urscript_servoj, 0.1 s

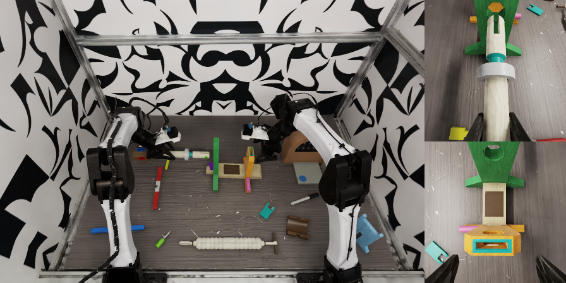R joints 15 124 118 -75 -28 -70, 416 -106 162, 1 49 -87, 100 -3 0, 86. L joints 5 129 114 -81 44 98, 421 214 131, -5 -71 -71, -100 3 4, 26. Camera -126 59 882, 63 0 -78, 0 -100 0
servoj([0.2672, 2.1577, 2.0610, -1.3060, -0.4928, -1.2267]) # right
rq_move(13) # right
servoj([0.0880, 2.2577, 1.9932, -1.4137, 0.7698, 1.7160]) # left
rq_move(182) # left

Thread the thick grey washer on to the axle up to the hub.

servoj([0.2835, 2.1477, 2.0163, -1.2644, -0.4900, -1.2075]) # right
rq_move(10) # right
servoj([0.0880, 2.2577, 1.9932, -1.4137, 0.7714, 1.7160]) # left
rq_move(220) # left
